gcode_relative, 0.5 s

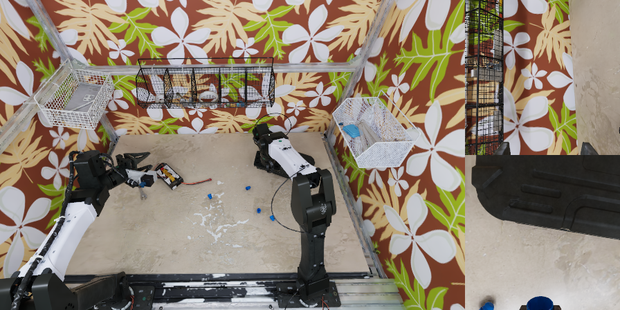R 448 -214 106, 29 -12 -95, -30 -95 3, 14. L 368 229 269, 76 -57 -31, -34 6 -94, 44. Camera -124 -64 874, 65 0 -76, -2 -100 -1

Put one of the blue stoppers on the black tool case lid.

T1 G91 G1 X16.4 Y-54.6 Z4.8 A0.3 B-0.7 C1.9 S0.0
T2 G91 G1 X0.0 Y0.0 Z0.0 A0.0 B0.0 C0.0 S44.2
